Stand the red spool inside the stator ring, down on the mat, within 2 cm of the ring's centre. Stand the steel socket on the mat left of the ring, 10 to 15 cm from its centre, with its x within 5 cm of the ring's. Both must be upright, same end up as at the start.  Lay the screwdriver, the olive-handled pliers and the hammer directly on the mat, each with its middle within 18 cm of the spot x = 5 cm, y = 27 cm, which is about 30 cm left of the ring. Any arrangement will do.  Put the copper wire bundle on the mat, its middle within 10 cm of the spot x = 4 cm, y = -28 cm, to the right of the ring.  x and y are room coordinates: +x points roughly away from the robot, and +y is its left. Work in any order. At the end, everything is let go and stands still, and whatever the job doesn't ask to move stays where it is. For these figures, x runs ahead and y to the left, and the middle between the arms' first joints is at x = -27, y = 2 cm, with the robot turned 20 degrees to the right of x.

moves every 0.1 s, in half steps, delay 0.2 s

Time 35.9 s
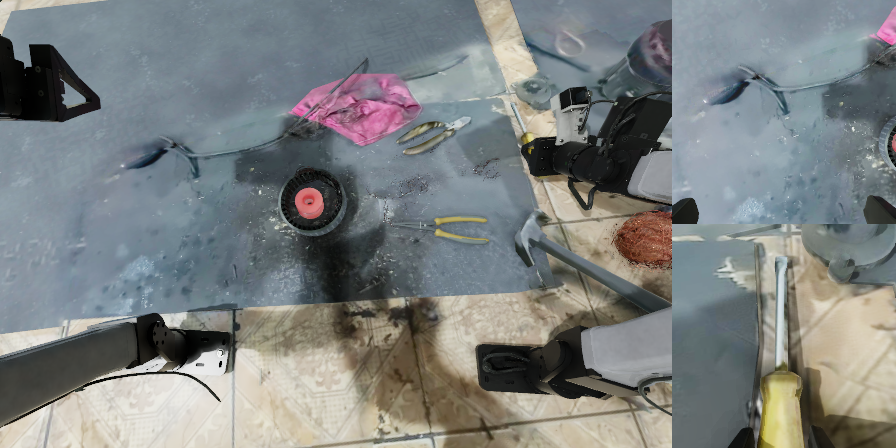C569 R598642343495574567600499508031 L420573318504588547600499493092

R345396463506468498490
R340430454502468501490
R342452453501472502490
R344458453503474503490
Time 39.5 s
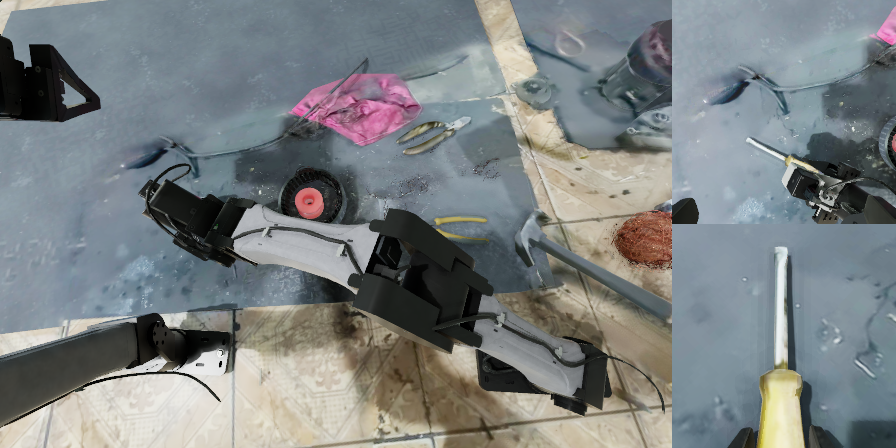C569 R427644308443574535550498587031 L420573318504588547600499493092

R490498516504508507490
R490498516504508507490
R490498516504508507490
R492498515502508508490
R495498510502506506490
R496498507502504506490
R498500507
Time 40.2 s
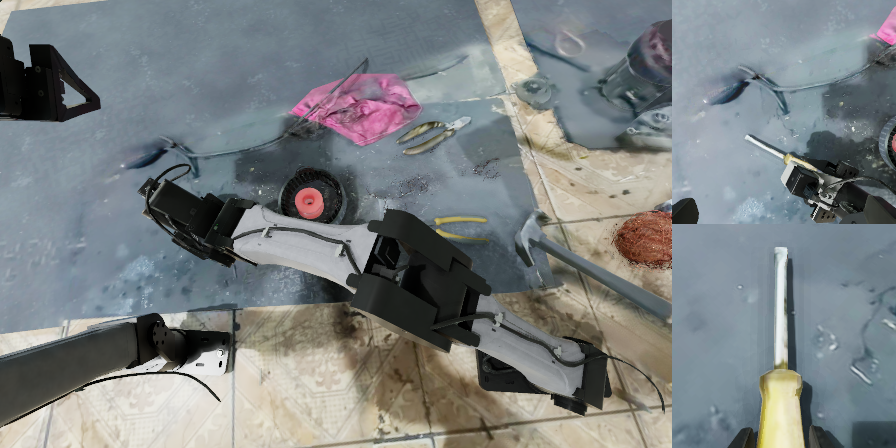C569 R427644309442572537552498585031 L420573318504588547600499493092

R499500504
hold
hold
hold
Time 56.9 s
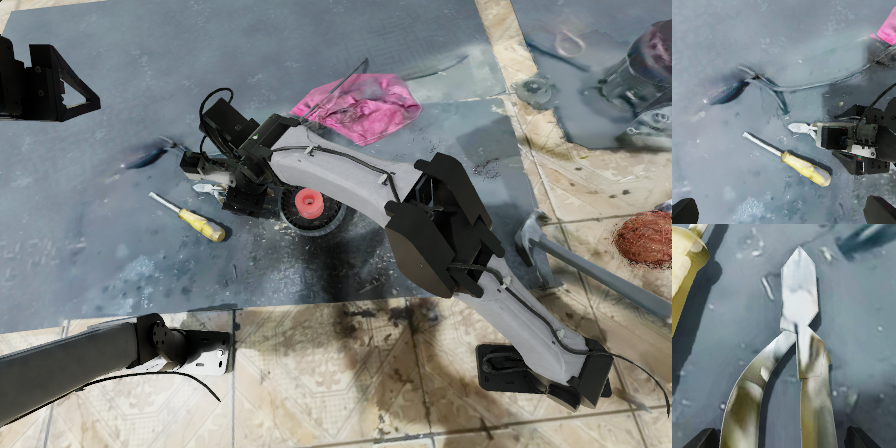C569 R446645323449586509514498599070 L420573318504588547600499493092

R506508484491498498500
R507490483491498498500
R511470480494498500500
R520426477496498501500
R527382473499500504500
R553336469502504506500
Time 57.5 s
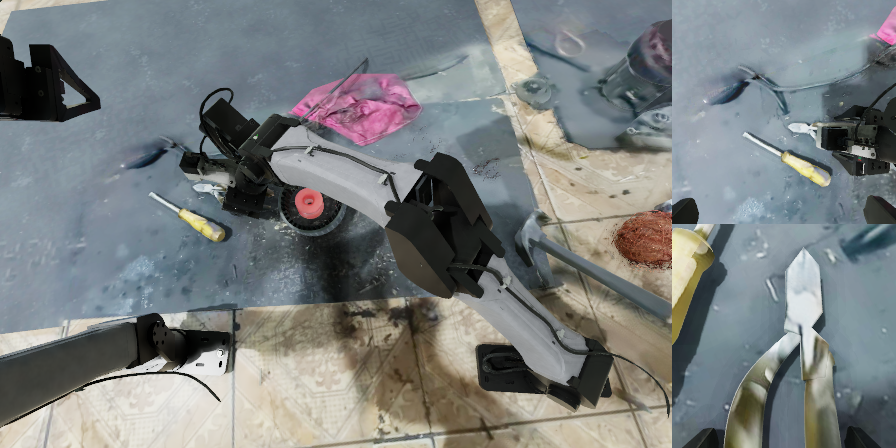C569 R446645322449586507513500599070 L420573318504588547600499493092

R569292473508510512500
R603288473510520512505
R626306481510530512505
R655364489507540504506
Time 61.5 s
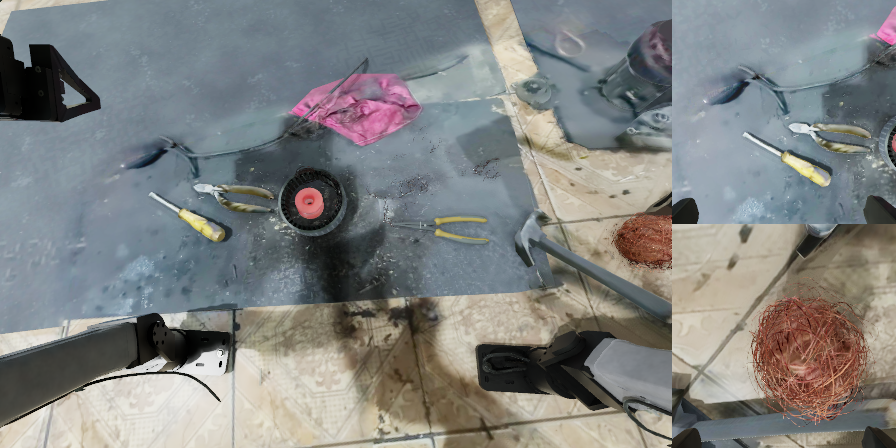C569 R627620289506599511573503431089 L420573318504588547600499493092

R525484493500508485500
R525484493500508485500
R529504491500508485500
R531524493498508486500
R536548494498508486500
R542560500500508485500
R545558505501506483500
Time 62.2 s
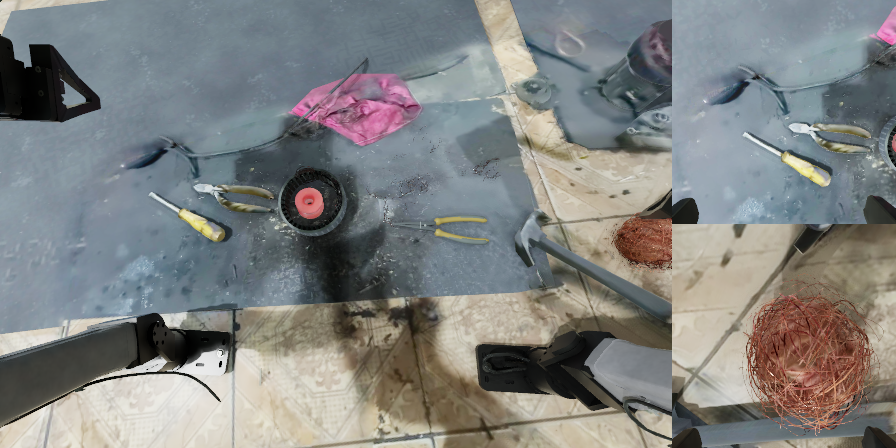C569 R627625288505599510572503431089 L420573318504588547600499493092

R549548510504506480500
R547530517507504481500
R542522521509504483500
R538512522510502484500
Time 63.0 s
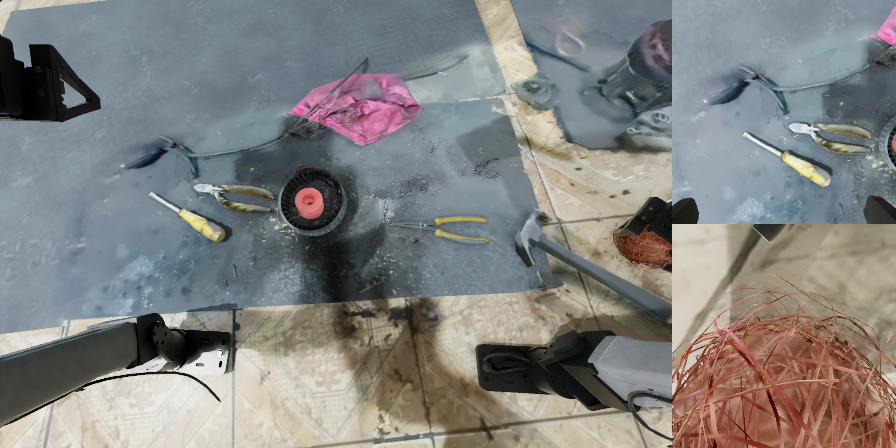C569 R631640286508600506570499429089 L420573318504588547600499493092

R524488518509502489500
R524486516509500489500
R521486515507500489500
R521486515507502489500
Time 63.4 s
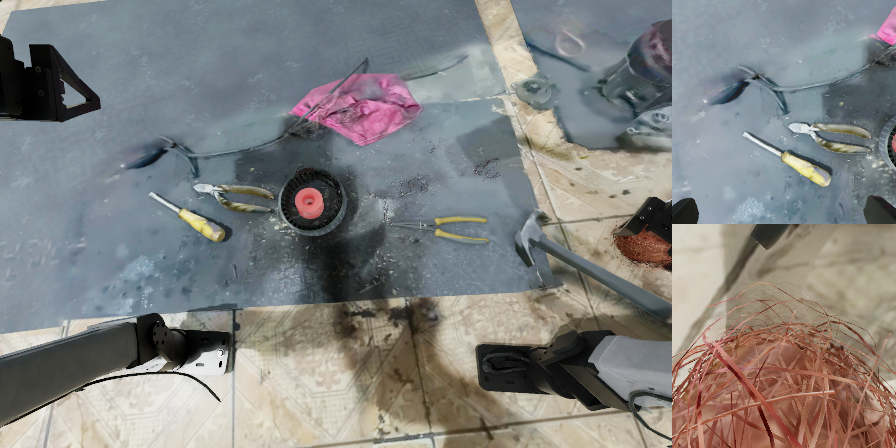C569 R631641287508599506570499429089 L420573318504588547600499493092

R521486515507502489500
R521486515507502489500
R520486513507500489500
R520486513507500489500
R520486513507502489500
R520486513508502491500
R520484513507502489500
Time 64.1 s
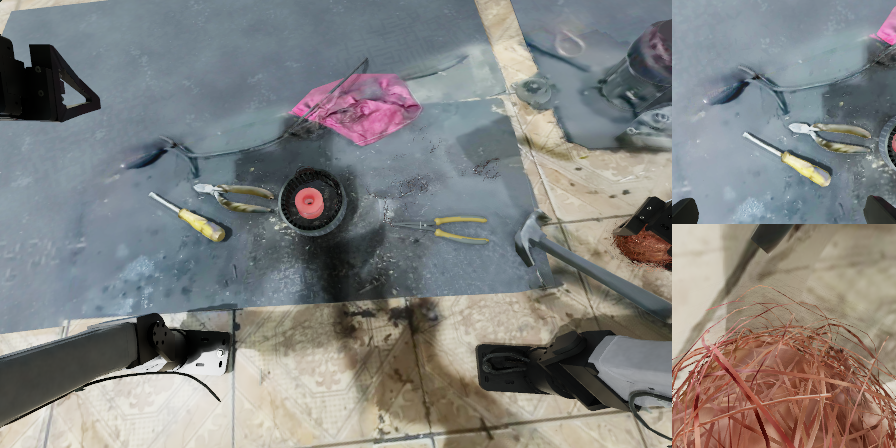C569 R631641287509599507570499429089 L420573318504588547600499493092

R520484513507502489500
R526478517509502487500
R534472523512502484500
R534472521512502484495
R534474521512502484495
R534474521512502484490
R534474521512502484490
R534474521512502484490
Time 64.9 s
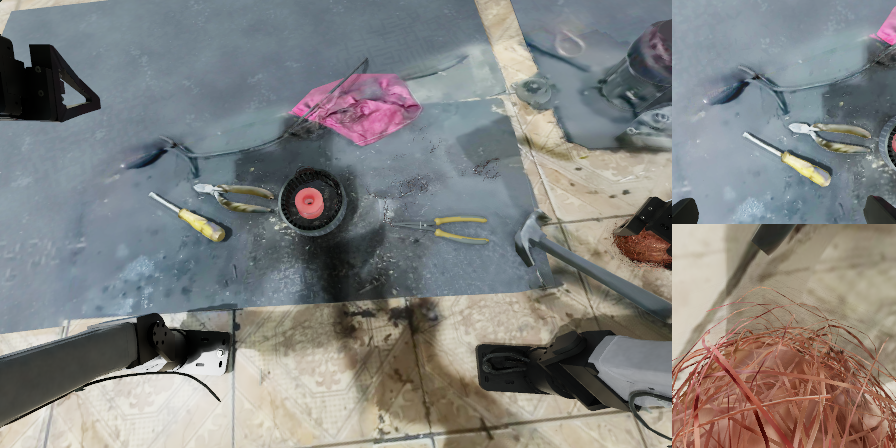C569 R631641287509599507570499429085 L420573318504588547600499493092

R534474521512502484495
R531474520510502484495
R527454519509500487495
R519436515507500489505
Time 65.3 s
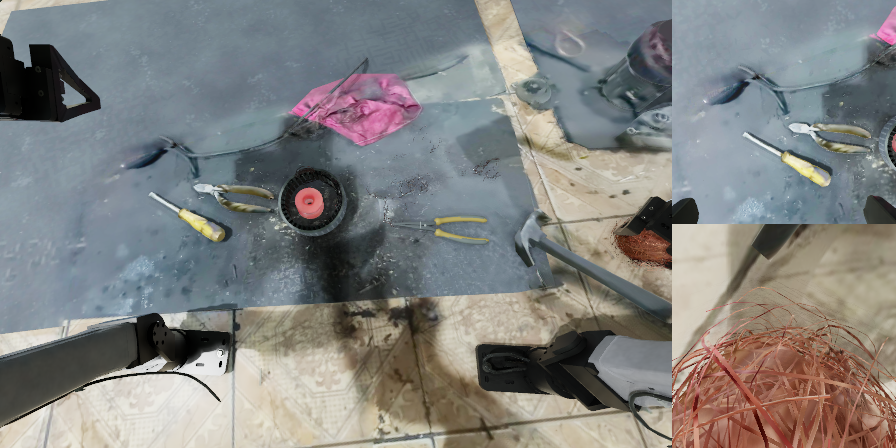C569 R632641288510599509570499429085 L420573318504588547600499493092

R499394517504494493500
R472362512501488498500
R416358521494470502500
R370372524490456507500
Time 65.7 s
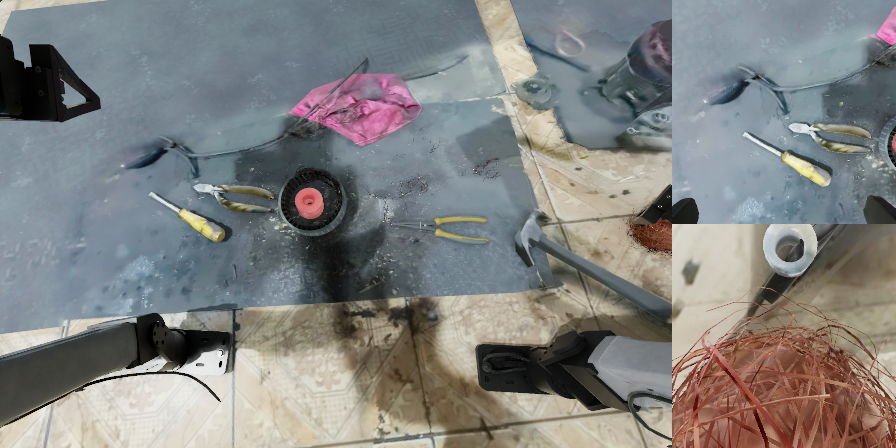C569 R636630293516598514571498430085 L420573318504588547600499493092

R330420532484442511500
R320456533482438510500
R321482537483438507500
R332486544489440503500
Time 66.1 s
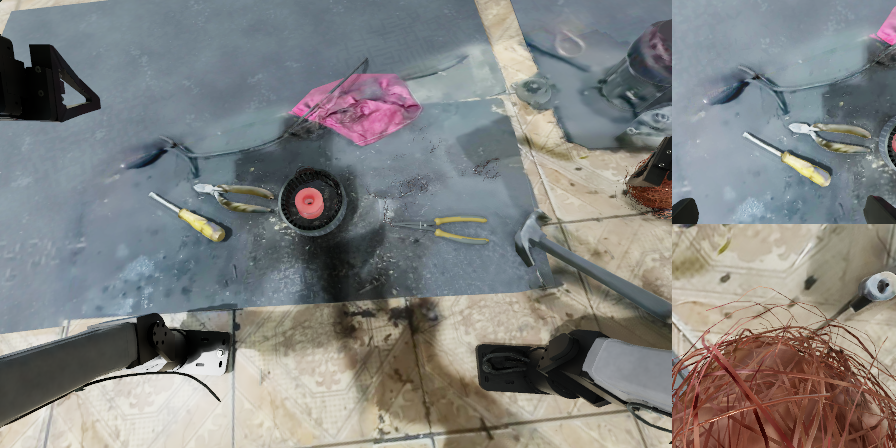C569 R611615307510598518592498461085 L420573318504588547600499493092

R342488551492446500500
R347494560492450500500
R350504564491454498500
R353508567491456498500
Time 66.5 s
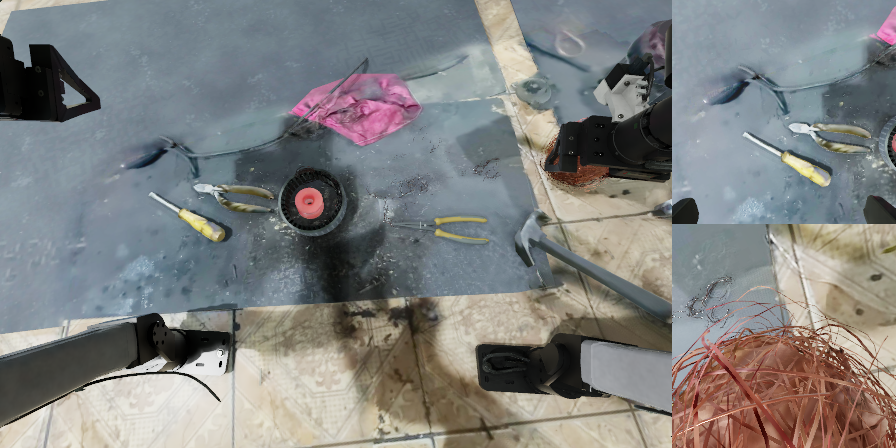C569 R583615319502598519600499497085 L420573318504588547600499493092

R368526567495462497500
R379544570497466497500
R410566556497478497500
R436574551499484498500
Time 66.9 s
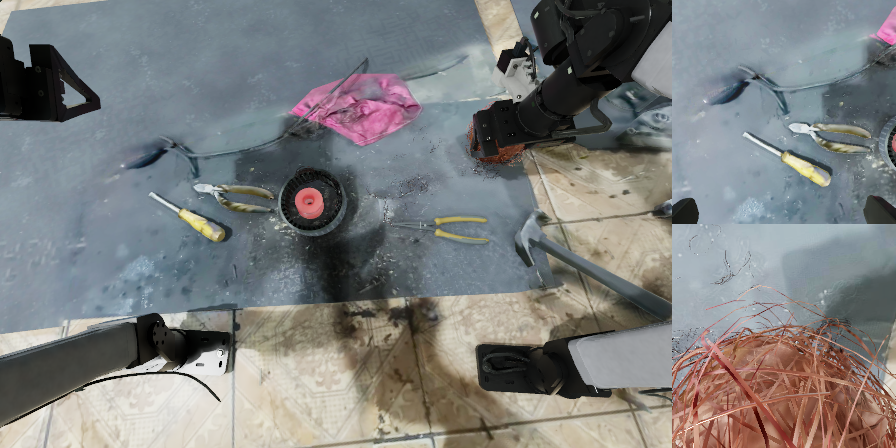C569 R562620329498599516598499520085 L420573318504588547600499493092

R466564539504492499500
R483554532504496499500
R491544517
R495544506
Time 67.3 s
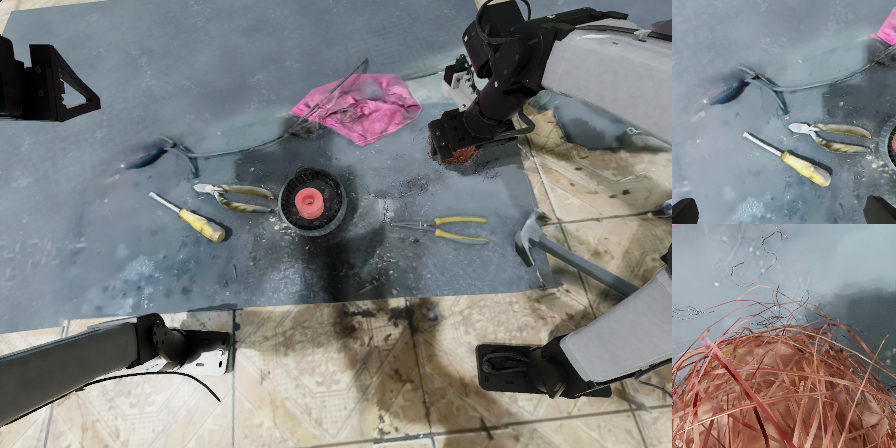C569 R553632337496598517597499526085 L420573318504588547600499493092

R497542497
R498538494
R498528492495498497500
R499520490494498495500
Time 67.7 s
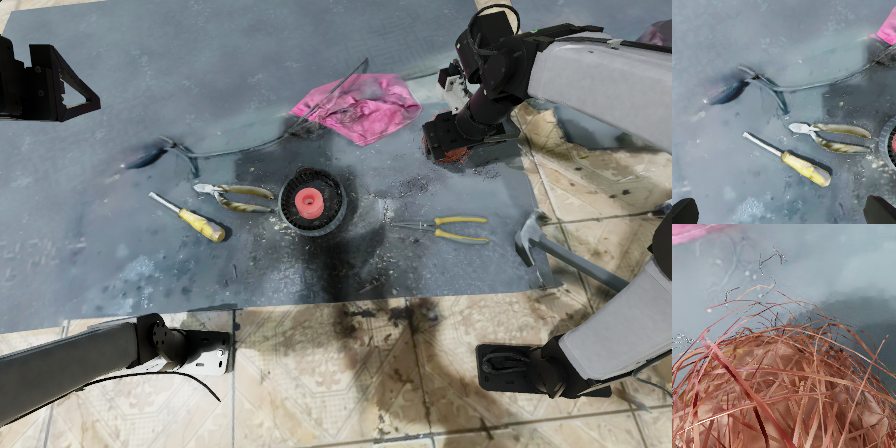C569 R553636339496598518597499526085 L420573318504588547600499493092

R500514487494498495500
R500514485494498495500
R502514485493498496500
R502514485493498496500
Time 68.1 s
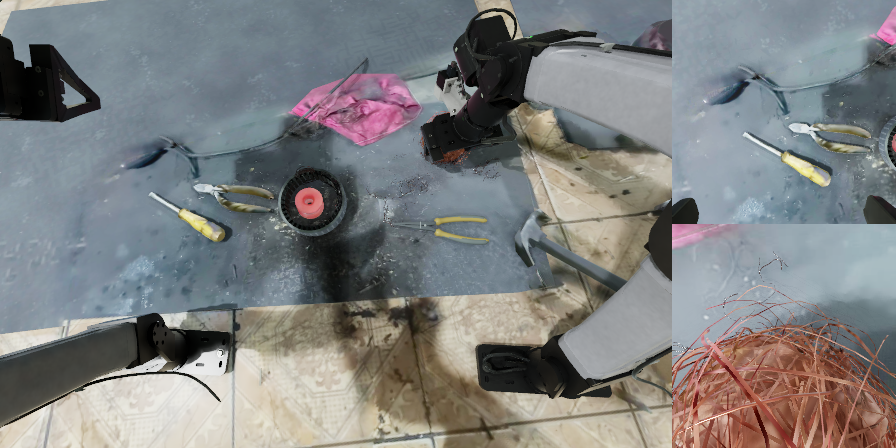C569 R553637340496598519597499526085 L420573318504588547600499493092

R502512485493498496500
R502512485493498496500
R502512485493498496500
R502512485493498496500
R502512485493498496500
R502512485493498496500
R502510485493498496500
R504508486494500495500
R505506488495500497500
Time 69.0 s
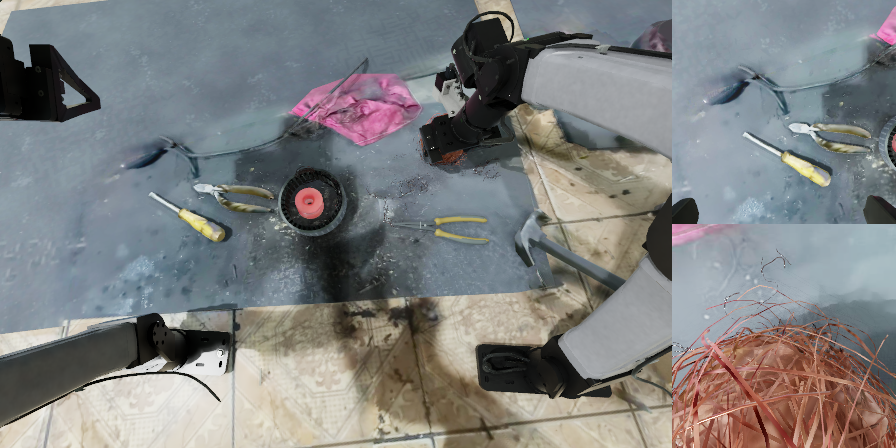C569 R552638339496598518596499527085 L420573318504588547600499493092

R505504488
R505502490
R506502492
R506502492
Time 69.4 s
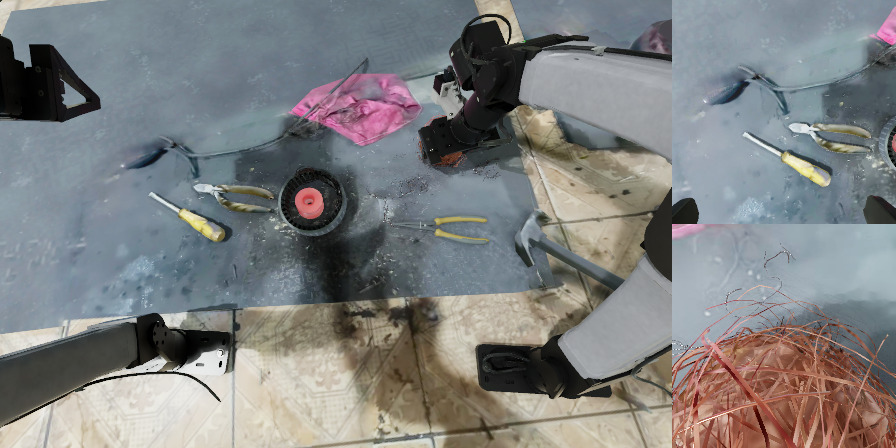C569 R552638339496598517596499527085 L420573318504588547600499493092

R506502492
R506502492
R506502492
R506502492
R504502493
R505500494
R503500495
R503500497
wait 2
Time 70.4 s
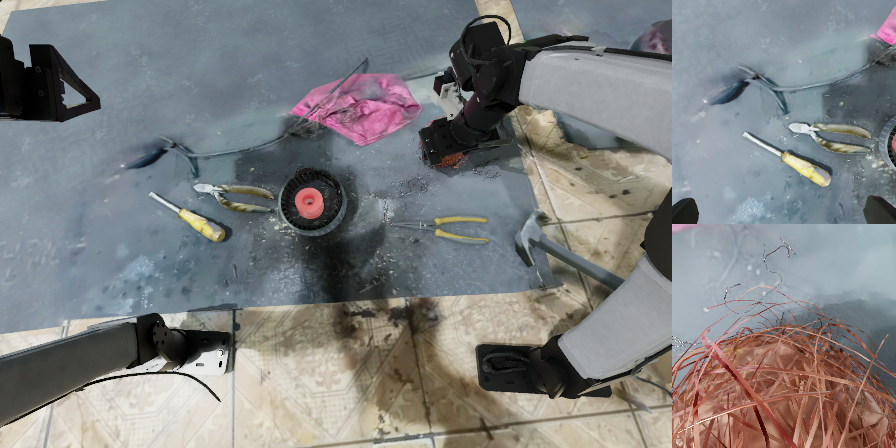C569 R552638338496599516596499527085 L420573318504588547600499493092

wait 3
R503500495498500499514
R504502493498500499505
R505502494498500499506
R505502494
R505502494
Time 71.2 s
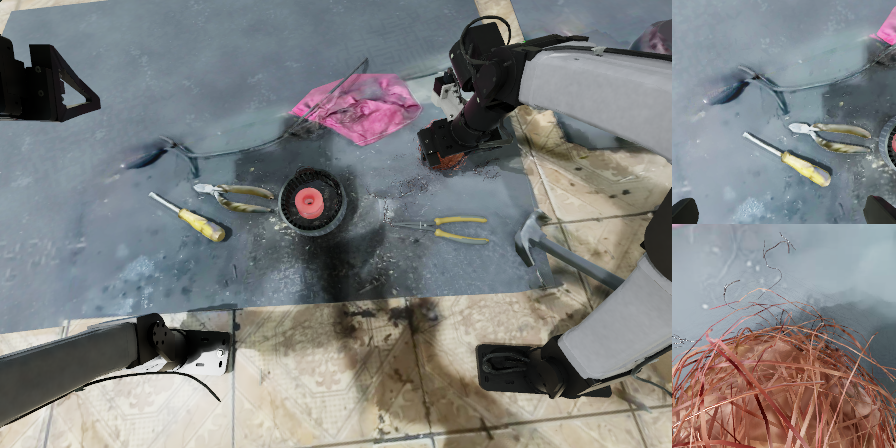C569 R552639338496599516596499527091 L420573318504588547600499493092

R505502494
R505500494
R503502495
R504482493
R505464490
R509422483
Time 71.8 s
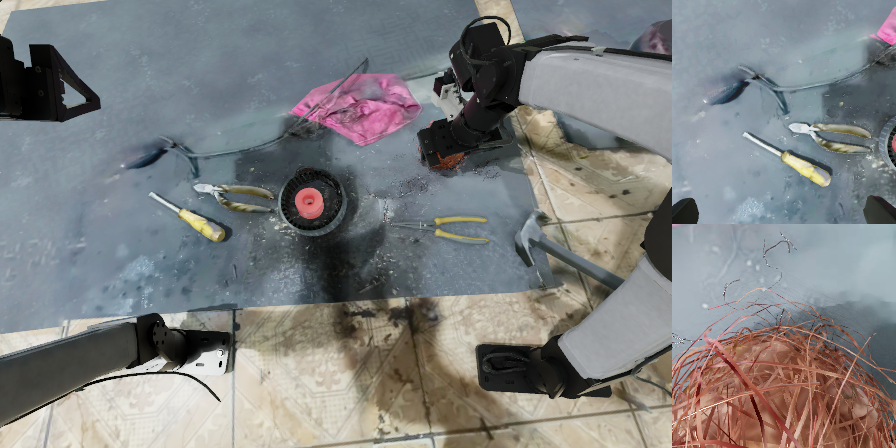C569 R552639338496599516596499527092 L420573318504588547600499493092

R511378480504498499500
R529336464511490503495
R549316446516482506495
R582350411516470506490
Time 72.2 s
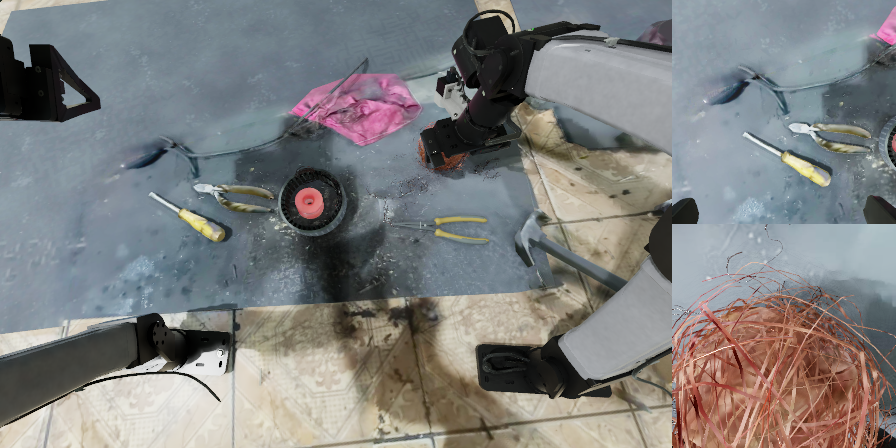C569 R553629334497599513596499529090 L420573318504588547600499493092

R603390392517460507490
R613452374513450509490
R611492369511440509490
R605510377514436511490
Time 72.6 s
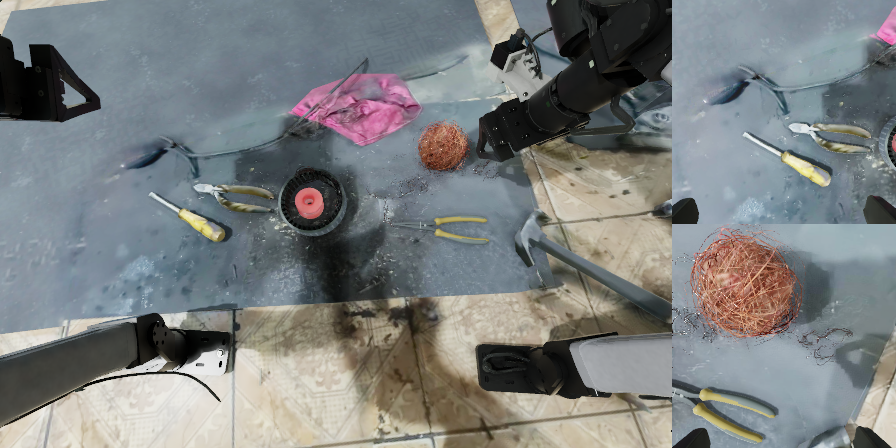C569 R571610320494597522592497539076 L420573318504588547600499493092

R599512385519434513490
R593512391523434514492
R587516393525434515500
R569528404524436516500
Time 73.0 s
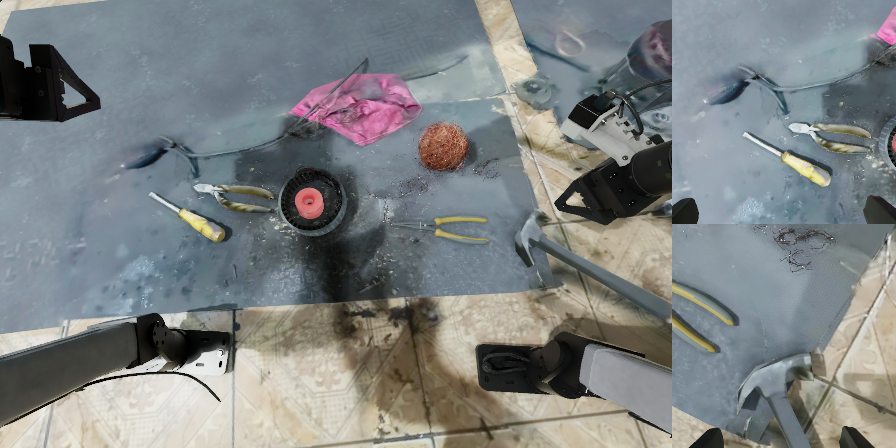C569 R594614299485596522583500556062 L420573318504588547600499493092

R554538417524438516500
R524552447521446515500
R503562468519454513500
R489548493517468507500
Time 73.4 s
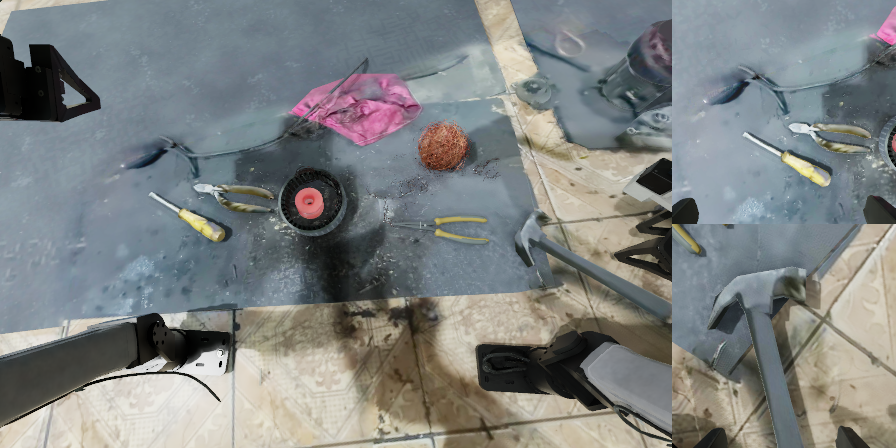C569 R609622284475594523570501571061 L420573318504588547600499493092

R493534511517480501500
R497514520516490499500
R499504517513496500500
R499496517511498503500
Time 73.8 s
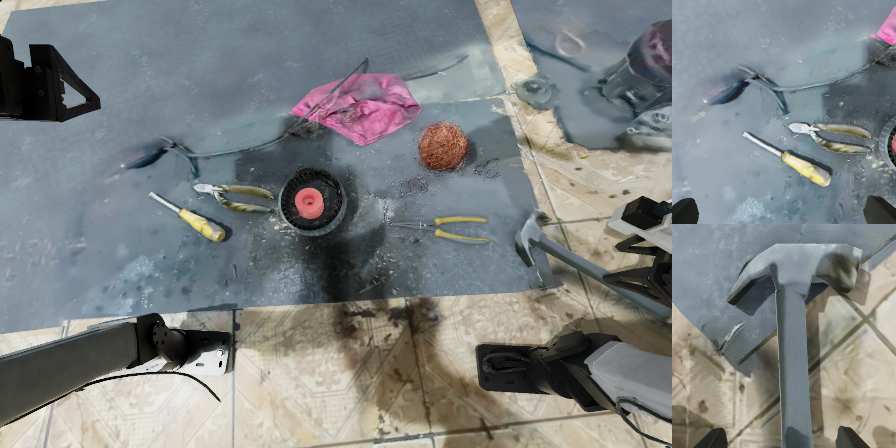C569 R607629281469592522560501580061 L420573318504588547600499493092

R496496514509500503500
R495496512507500504500
R493494512507502504500
R493494511508502506500
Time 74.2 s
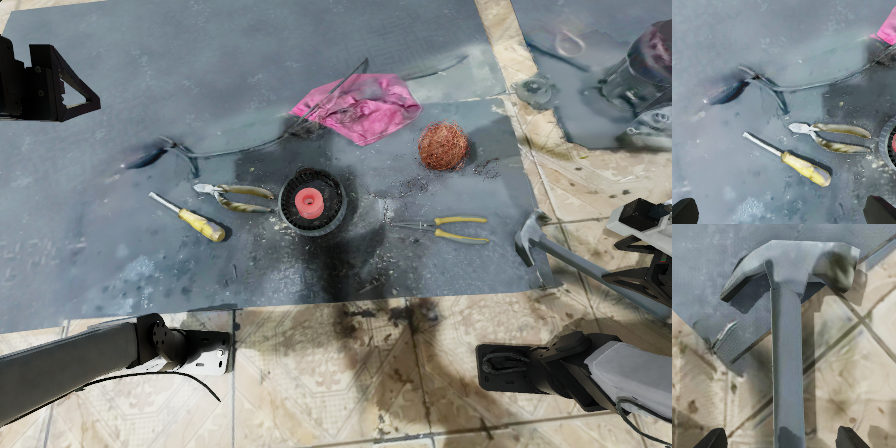C569 R608630282470593523559499581061 L420573318504588547600499493092

R495494510508502506500
R495494510508502506500
R493494511508502506500
R493494511507502504500
R493494511507502504500
R493496511507502504500
R489510514507500504500
R486524515508498506500
R481546520506498507500
R476560526507496504500
R479556529509498503500
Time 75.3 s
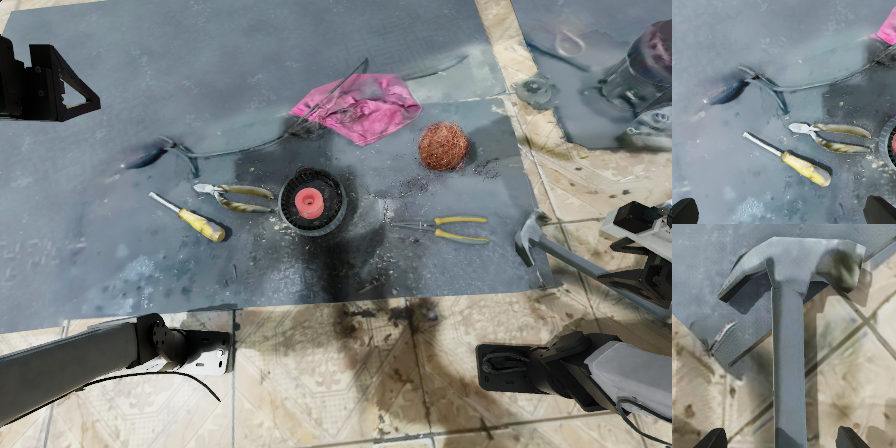C569 R606634282468592522558500582061 L420573318504588547600499493092

R488544531511502501500
R497530530511506501500
R496522528509508502500
R495516525507508504500
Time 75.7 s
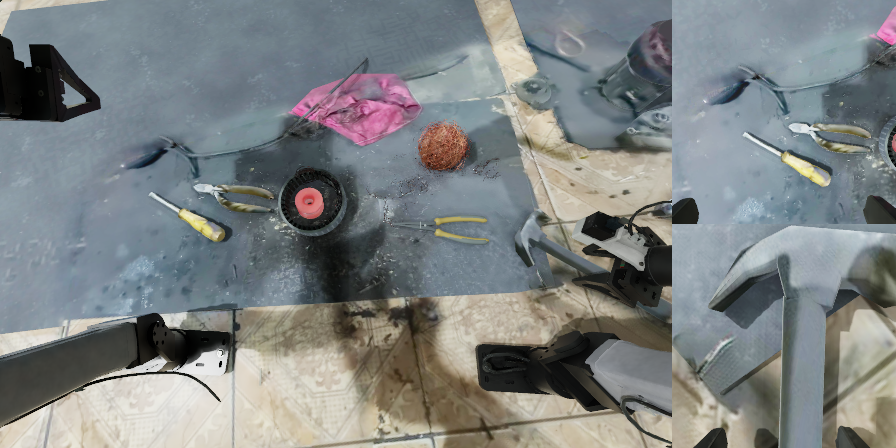C569 R603643283468592521554500584061 L420573318504588547600499493092

R492514521507508504500
R491508519507506504500
R490502516506506507500
R492496515506506507500
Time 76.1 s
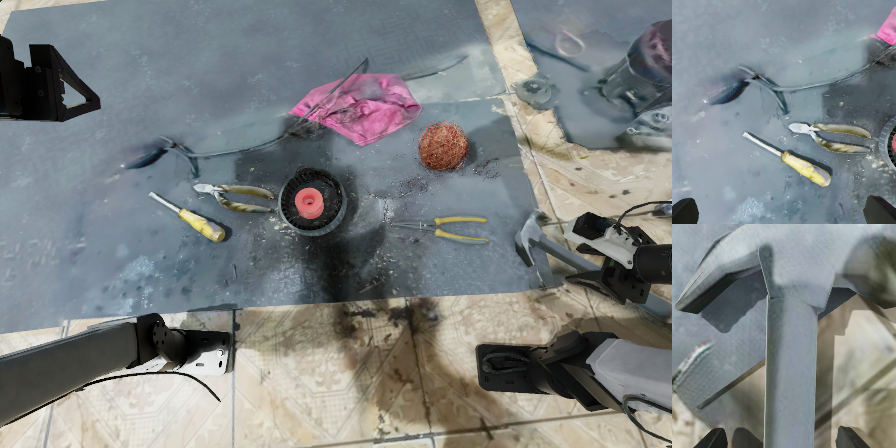C569 R603646284469592522555499584061 L420573318504588547600499493092

R491496513506506507500
R491496513504506507500
R491496513504506507500
R491496513504506507500
R491494513504506507500
R491494513504506507500
R491494513506506507500
R491494513506506507500
R491494513504506507500
R491494511504506507500
R486492517507508510500
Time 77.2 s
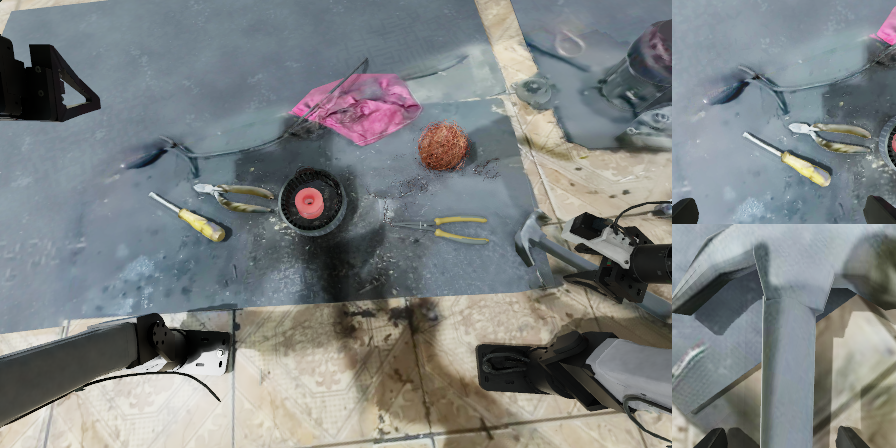C569 R604646285469592522555498584061 L420573318504588547600499493092

R484490522508510512500
R484490522508510512460
R487492519507508510460
R490492516507508508460
R489494514507506508475
R489494514507506508476
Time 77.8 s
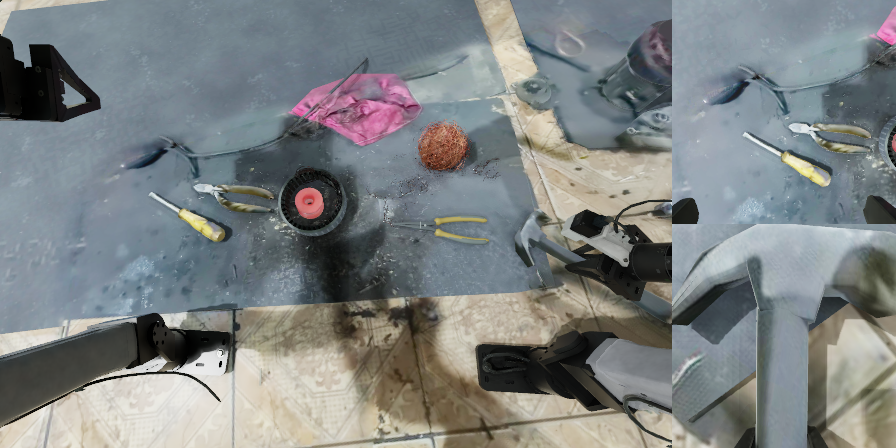C569 R603646286468592524556498583026 L420573318504588547600499493092

R489494514507506508476
R488470516507506510490
R489446518509506510490
R483396520511504509490
R477348521513502509490
R455320524512496507490
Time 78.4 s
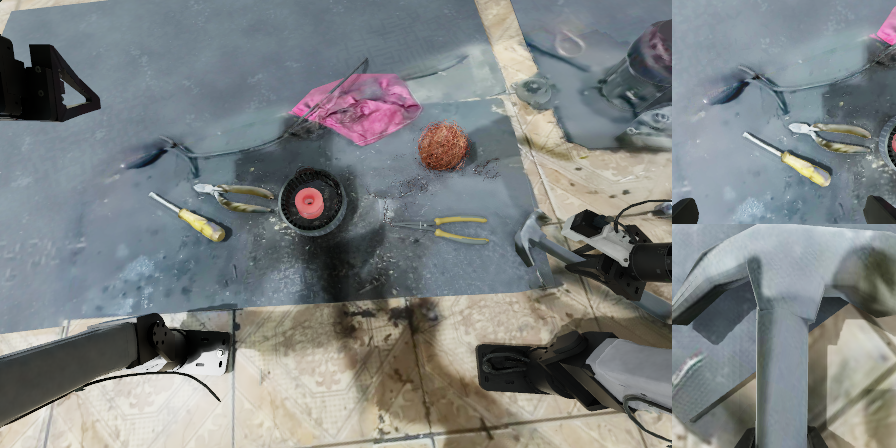C569 R603644286467592523556499583026 L420573318504588547600499493092

R424318517509490510490
R373350507503482516490
R344378501498478521490
R328410503500476521490
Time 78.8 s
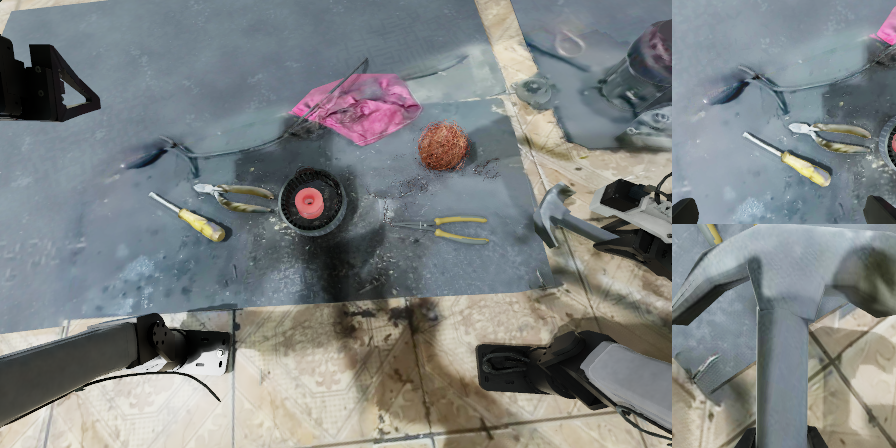C569 R595620291470592524546492589026 L420573318504588547600499493092

R328430510501478518490
R331442521505482517490
R335448528509484516490
R341450541513488515490
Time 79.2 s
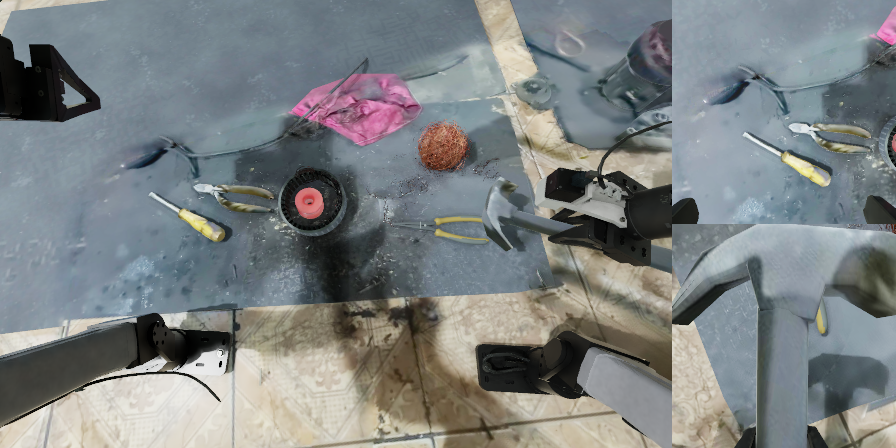C569 R570615291463592511526498597026 L420573318504588547600499493092

R343450555517488516490
R339450563517490516490
R337450568520490517490
R332446565522490518490
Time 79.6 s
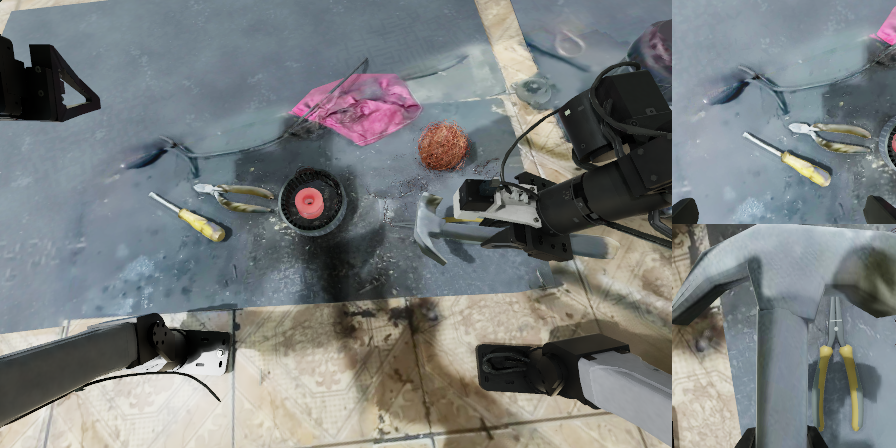C569 R545615290461592500508503600026 L420573318504588547600499493092

R328442560523492520490
R322440555521492521490
R319438550521494523490
R316436542520496525490
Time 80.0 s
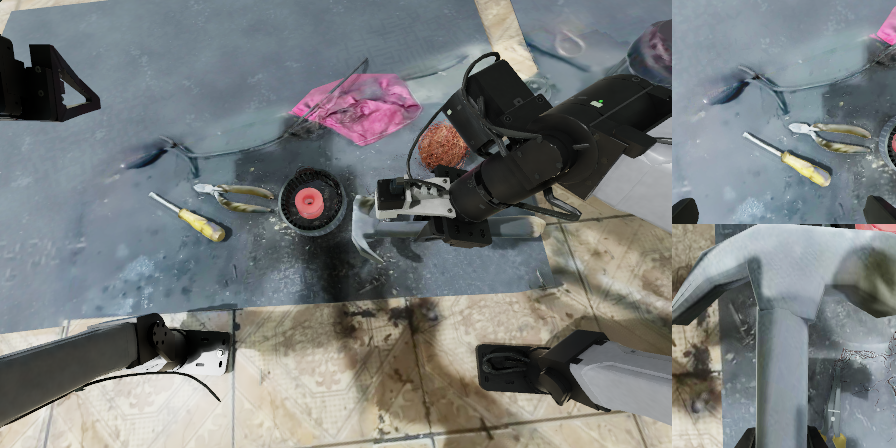C569 R518615293462592495494503600026 L420573318504588547600499493092

R315434537520498525490
R312432529518500526490
R311430523517504528490
R310428515515508529490
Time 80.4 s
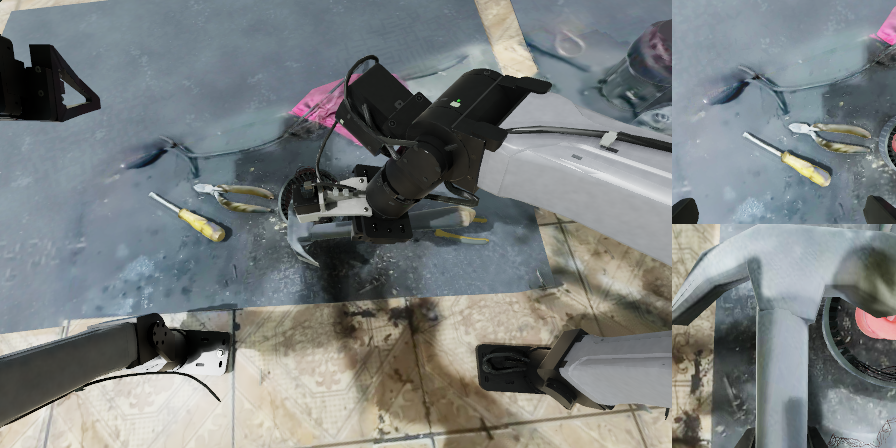C569 R497615293463593493488502599026 L420573318504588547600499493092

R312426508513512530490
R312422500513516530490
R319422489511520528490
R328438483508524527490
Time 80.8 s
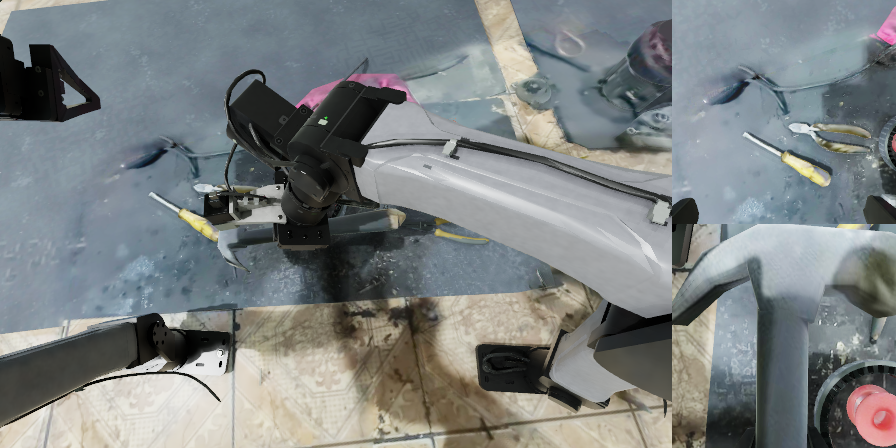C569 R467615291460591496488500599026 L420573318504588547600499493092

R335456480507526525490
R355492489505526524490
R370518497506524521490
R397528510507520523490
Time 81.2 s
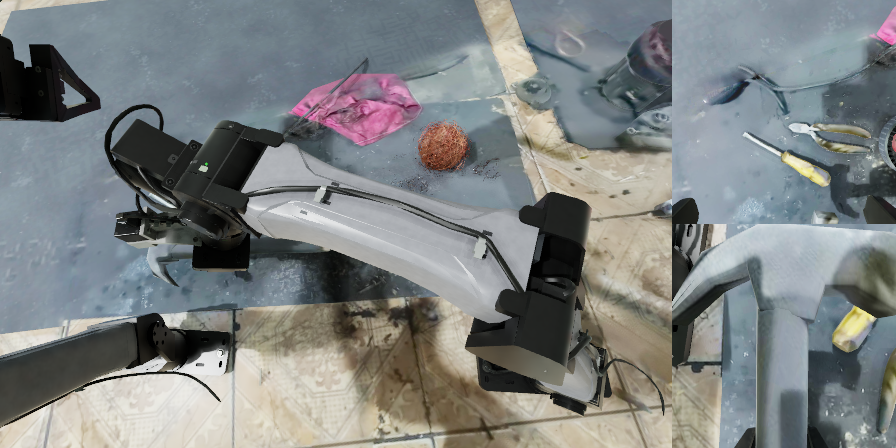C569 R446618285458591498493499600026 L420573318504588547600499493092

R407520524511518528490
R423498527511514530490
R428486530514512531490
R435484526513508530490
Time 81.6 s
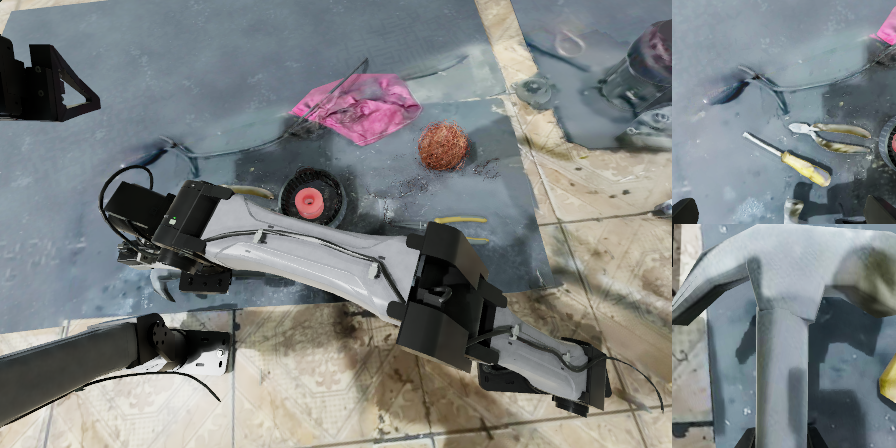C569 R441636283465594498499502600026 L420573318504588547600499493092

R444490521512506526490
R449496517511506522490
R451498517510504520490
R451496517510504520490
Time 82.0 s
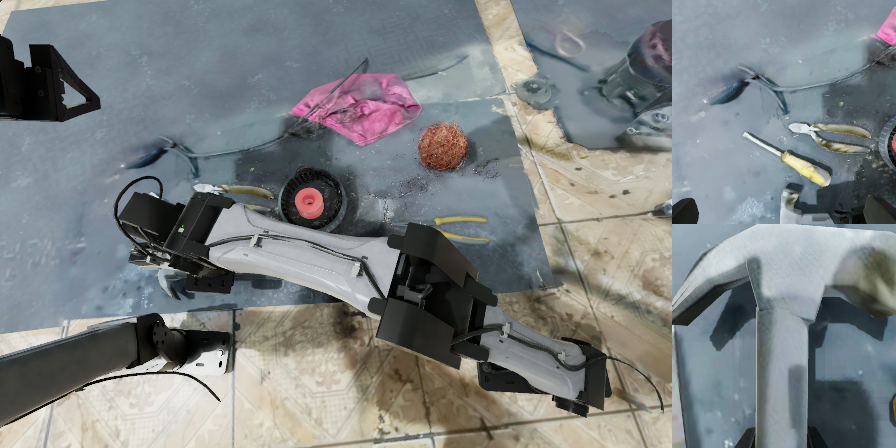C569 R440643283466594499501502600026 L420573318504588547600499493092

R456510513508504519490
R458506513507504517490
R460502512507504517490
R462500511507504517490
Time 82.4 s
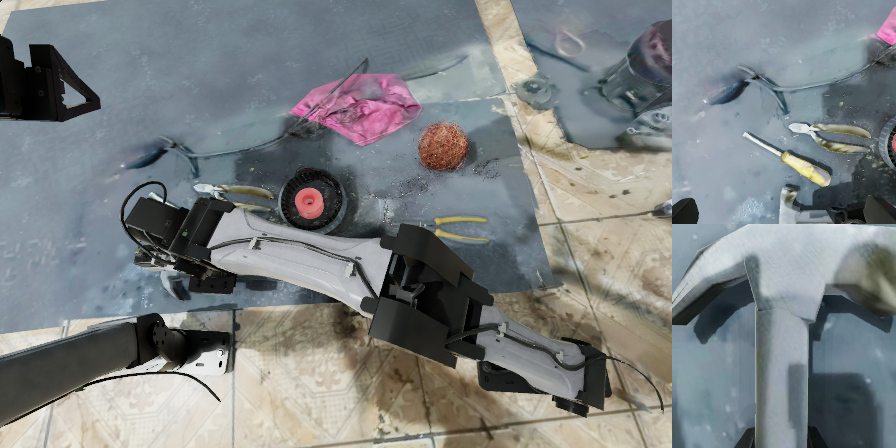C569 R440645283465594499501501600026 L420573318504588547600499493092

R462500513507504517490
R462500511507504517490
R462500511507504517490
R462500511507504517490
R462500511507504517490
R462500511507504517490
R462500513507504517490
R462500511507504517490
R462500511507504517490
R462500511507504517490
R483502507504504507519
R505504503499506498519
R503502503499506498520
R504500505501506498500
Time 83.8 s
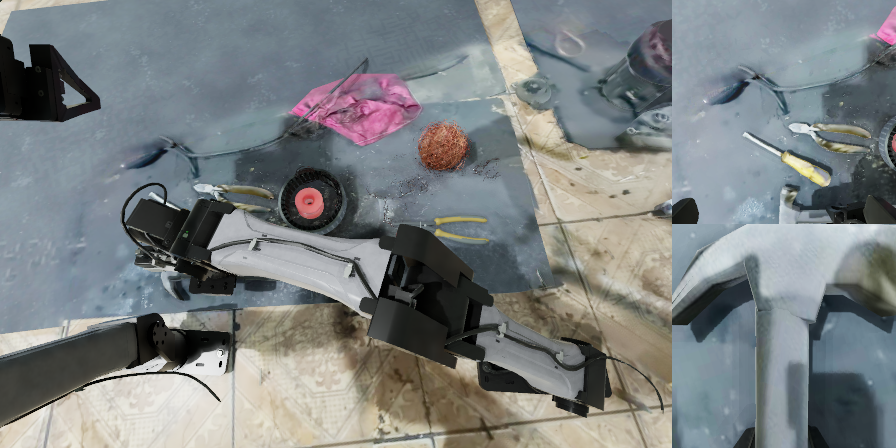C569 R439645283465594499501501600042 L420573318504588547600499493092

R504500505501506498500
R502500508501506498500
R502500508
R502500508
